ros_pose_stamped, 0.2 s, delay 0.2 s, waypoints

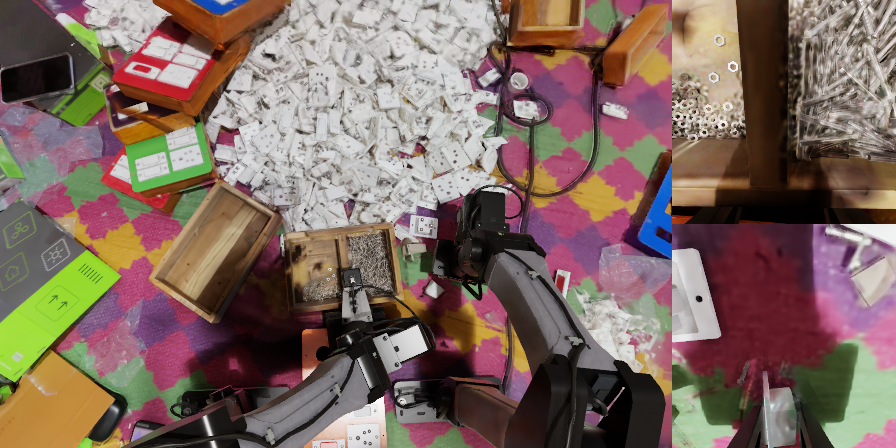R 247 -229 18, 7 -3 -100, -26 -96 1, 26. L 159 -27 18, 40 3 -92, 8 -100 0, 56. Camera 149 7 769, 25 -1 -97, -4 -100 0
right_pose: {position: {x: 0.2469, y: -0.2285, z: 0.0183}, orientation: {x: 0.991, y: -0.133, z: 0.035, w: 0.010}}
right_gripper: {position: 0.0258}
left_pose: {position: {x: 0.1595, y: -0.0267, z: 0.0178}, orientation: {x: -0.978, y: -0.038, z: -0.204, w: 0.008}}
left_gripper: {position: 0.0564}

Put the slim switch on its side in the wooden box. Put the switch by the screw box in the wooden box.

right_pose: {position: {x: 0.2472, y: -0.2284, z: 0.0212}, orientation: {x: 0.991, y: -0.129, z: 0.039, w: 0.007}}
right_gripper: {position: 0.0000}
left_pose: {position: {x: 0.1594, y: -0.0262, z: 0.0180}, orientation: {x: -0.978, y: -0.037, z: -0.204, w: 0.011}}
left_gripper: {position: 0.0156}
